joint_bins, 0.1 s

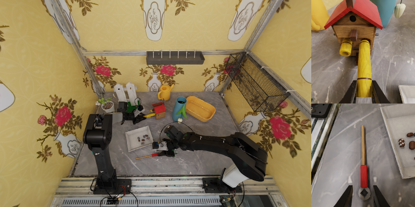R joints 51 98 50 -12 -30 -38, 170 42 52, -12 66 -74, 99 16 -3, 29. L joints -2 118 68 -7 55 53, 432 149 56, 27 -83 -49, -95 -31 -1, 21. Camera -59 61 802, 64 0 -77, -1 -100 -1

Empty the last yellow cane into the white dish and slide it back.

128 128 129 128 128 128 85 128 128 128 128 128 128 0
